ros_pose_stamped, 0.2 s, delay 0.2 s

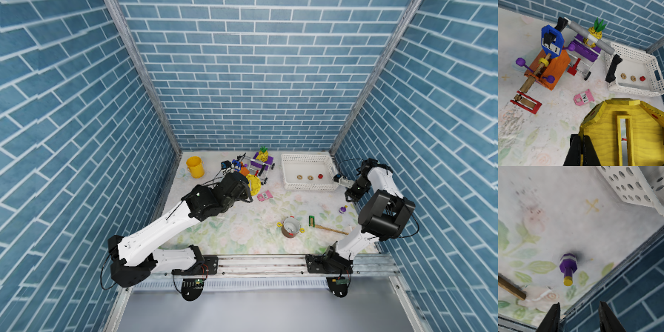R 284 -466 121, 4 -6 -100, 65 -76 7, 38. L 229 102 310, 74 -27 -62, -2 -93 37, 4. Camera -138 74 864, 65 -1 -76, -1 -100 1
right_pose: {position: {x: 0.2843, y: -0.4664, z: 0.1207}, orientation: {x: 0.938, y: 0.345, z: 0.007, w: 0.033}}
right_gripper: {position: 0.0381}
left_pose: {position: {x: 0.2294, y: 0.1023, z: 0.3096}, orientation: {x: 0.897, y: 0.066, z: 0.400, w: 0.178}}
left_gripper: {position: 0.0039}

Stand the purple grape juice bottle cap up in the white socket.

right_pose: {position: {x: 0.2688, y: -0.4672, z: 0.1099}, orientation: {x: 0.938, y: 0.345, z: -0.023, w: 0.013}}
right_gripper: {position: 0.0393}
left_pose: {position: {x: 0.2292, y: 0.1022, z: 0.3097}, orientation: {x: 0.897, y: 0.065, z: 0.400, w: 0.178}}
left_gripper: {position: 0.0000}
